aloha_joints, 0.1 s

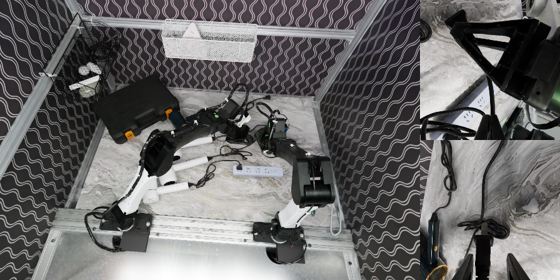R joints 6 96 51 -4 -12 63, 411 -227 78, 62 26 -74, -56 -51 -65, 35. L joints -45 135 119 -38 36 -39, 344 -176 134, -7 -75 -66, -28 -62 73, 4. Camera -163 -30 988, 51 2 -86, 7 -100 1
[-0.777, 2.355, 2.081, -0.665, 0.628, -0.678, 0.04, 0.110, 1.680, 0.886, -0.071, -0.205, 1.100, 0.37]

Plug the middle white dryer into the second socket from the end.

[-0.776, 2.352, 2.077, -0.649, 0.629, -0.677, 0.00, 0.115, 1.722, 0.919, -0.042, -0.207, 1.112, 0.36]
